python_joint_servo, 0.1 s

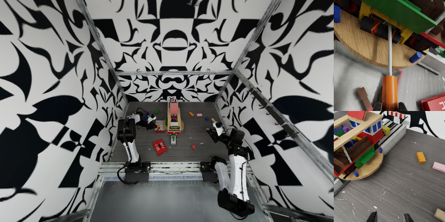R joints -22 33 40 -47 -47 -31, 214 -260 240, 75 47 -45, 53 -85 0, 25. L joints 4 114 70 -49 60 67, 339 177 87, 0 -87 -50, -88 -23 41, 15. Camera -116 79 904, 62 -1 -78, -1 -100 1
right.servo_j([-0.380, 0.576, 0.697, -0.826, -0.815, -0.543])
right.gripper.move(0.025)
left.servo_j([0.065, 1.982, 1.215, -0.853, 1.043, 1.165])
left.gripper.move(0.015)

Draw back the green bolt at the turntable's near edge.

left.servo_j([0.065, 1.990, 1.220, -0.873, 1.031, 1.177])
left.gripper.move(0.000)
